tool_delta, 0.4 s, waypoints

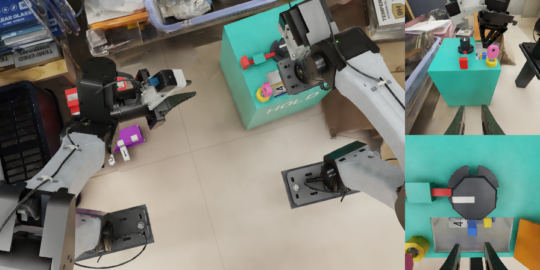R 188 889 273, -6 99 16, 93 -1 37, 29. L -28 861 236, 89 32 32, 34 2 -94, 21. Camera 1157, 0 99 17, 100 0 0

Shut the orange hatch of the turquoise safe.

R514521446501506501483 L489507502500497497499
